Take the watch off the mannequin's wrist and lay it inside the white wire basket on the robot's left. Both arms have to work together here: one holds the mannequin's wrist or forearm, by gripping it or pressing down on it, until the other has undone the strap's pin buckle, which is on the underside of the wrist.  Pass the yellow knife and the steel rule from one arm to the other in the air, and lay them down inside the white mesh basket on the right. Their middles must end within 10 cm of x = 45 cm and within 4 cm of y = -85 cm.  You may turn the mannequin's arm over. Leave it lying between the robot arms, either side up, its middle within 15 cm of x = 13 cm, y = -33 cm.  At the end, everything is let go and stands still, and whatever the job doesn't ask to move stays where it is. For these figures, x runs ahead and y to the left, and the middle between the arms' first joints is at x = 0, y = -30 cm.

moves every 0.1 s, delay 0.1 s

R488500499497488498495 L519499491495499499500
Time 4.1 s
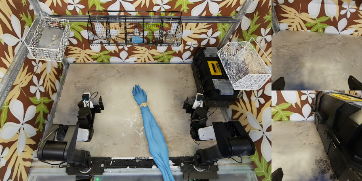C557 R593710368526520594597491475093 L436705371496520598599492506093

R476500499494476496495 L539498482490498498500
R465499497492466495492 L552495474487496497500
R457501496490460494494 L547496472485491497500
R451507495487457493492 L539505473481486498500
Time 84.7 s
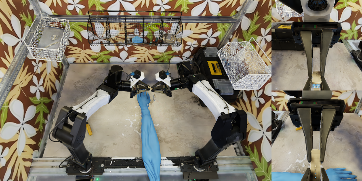C557 R522673362407538500500501600013 L520668362599516500501496400013

hold
R500500500500500500526
R500500500500500500526
R500500500500500500516
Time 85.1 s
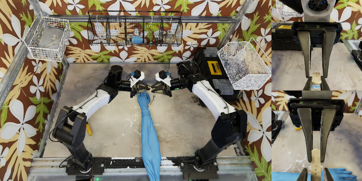C557 R522673362407538500500501600030 L520668362599516500501496400013

hold
hold
hold
R513495500
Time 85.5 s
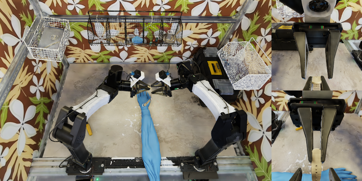C557 R522673362407537500500501600038 L520667362599516500501497400013

R526490500
R531488498495506501500 L489495501
R531491494490512502500 L479490502
R521496487486516502500 L471484502500498500500
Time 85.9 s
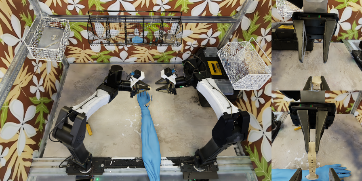C557 R528670363407537504504501600038 L519668362599517500501496400013

R515493484485519503500 L465479503501497499500
R511491489487520503500 L462471501502491499500
R510495496487522503500 L460467500502487499500
R509500503489519501500 L468472499502487499500
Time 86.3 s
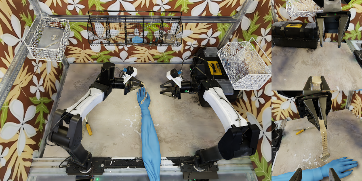C557 R532667357407534513519515597038 L510663365598517507508496400013

R509502504488521501500 L467479502499483500500
R509501504488522501500 L466485507496479500500
R510501500486525501500 L461486511495474501500
R510499500486526501500 L458481512496472500500
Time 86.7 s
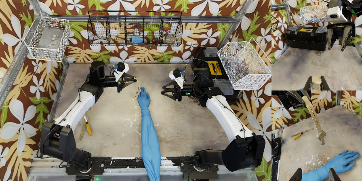C557 R534667356410535524535528589038 L500653366596515523524500403013

R509499501486527502500 L457479512497471500500
R508502501486527502500 L457481513496471500500
R508503501485527502500 L456484514495470500500
R509503501485527502500 L456485515495470500500
